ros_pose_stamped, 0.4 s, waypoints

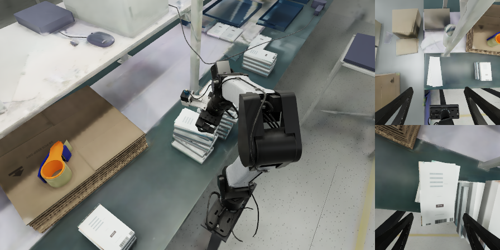R 212 -500 192, 37 -11 -92, 20 -96 19, 93. L 275 357 422, 50 -2 -87, -2 -100 1, 94. Camera -44 -4 834, 35 -53 -77, -82 -57 1
right_pose: {position: {x: 0.2116, y: -0.5004, z: 0.1922}, orientation: {x: 0.973, y: 0.119, z: 0.183, w: 0.077}}
right_gripper: {position: 0.0934}
left_pose: {position: {x: 0.2753, y: 0.3569, z: 0.4225}, orientation: {x: 0.966, y: -0.008, z: 0.258, w: 0.006}}
left_gripper: {position: 0.0945}

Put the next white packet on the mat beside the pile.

right_pose: {position: {x: 0.2344, y: -0.4997, z: 0.1621}, orientation: {x: 0.967, y: 0.132, z: 0.204, w: 0.069}}
right_gripper: {position: 0.0946}
left_pose: {position: {x: 0.2752, y: 0.3569, z: 0.4226}, orientation: {x: 0.966, y: -0.008, z: 0.258, w: 0.006}}
left_gripper: {position: 0.0946}
